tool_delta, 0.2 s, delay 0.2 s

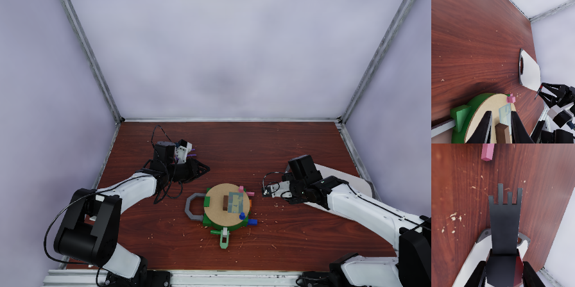R 241 757 451, -12 82 56, -12 -57 81, 35. L -52 719 499, 76 50 41, 60 -78 -16, 23. Camera 862, -1 75 66, 100 2 0

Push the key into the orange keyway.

R558516482477513483465 L473539510492483524499
